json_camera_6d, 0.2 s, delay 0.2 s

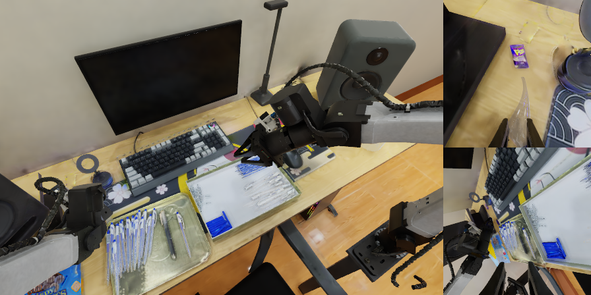R 51 24 568, -75 34 57, 65 57 51, 27. L -390 186 641, -57 2 82, 64 -62 46, 21. Camera 644, 0 -64 -77
{"right": {"position": [0.051, 0.024, 0.568], "rotation": [0.152, -0.749, 0.645, 0.649, 0.567, 0.506], "gripper": 0.027}, "left": {"position": [-0.390, 0.186, 0.641], "rotation": [-0.521, -0.782, -0.343, 0.636, -0.623, 0.455], "gripper": 0.021}}

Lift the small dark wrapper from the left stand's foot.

{"right": {"position": [0.051, 0.024, 0.568], "rotation": [0.152, -0.748, 0.646, 0.650, 0.568, 0.505], "gripper": 0.026}, "left": {"position": [-0.390, 0.186, 0.641], "rotation": [-0.519, -0.779, -0.352, 0.631, -0.626, 0.458], "gripper": 0.018}}
